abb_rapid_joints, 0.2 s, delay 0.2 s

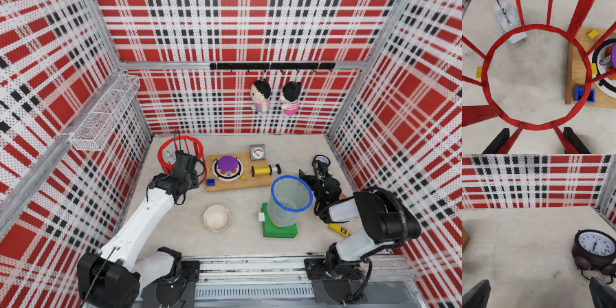R joints 1 90 16 62 3 1, 381 -305 108, 98 -3 -22, -4 -100 0, 94. L joints -19 63 57 -47 -19 -25, 295 261 193, 63 12 -77, 20 -98 1, 51. Camera -140 91 837, 66 -2 -75, -2 -100 1
T_ROB_R: MoveAbsJ [1.0,89.8,15.7,62.3,3.0,1.0], vmax, fine, tool0;
T_ROB_R: g_MoveTo 93.6;
T_ROB_L: MoveAbsJ [-18.9,63.4,56.6,-46.5,-18.9,-24.6], vmax, fine, tool0;
T_ROB_L: g_MoveTo 51.1;

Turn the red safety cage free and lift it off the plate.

T_ROB_L: MoveAbsJ [-13.3,52.1,45.5,-50.7,-23.3,-32.4], vmax, fine, tool0;
T_ROB_L: g_MoveTo 39.2;
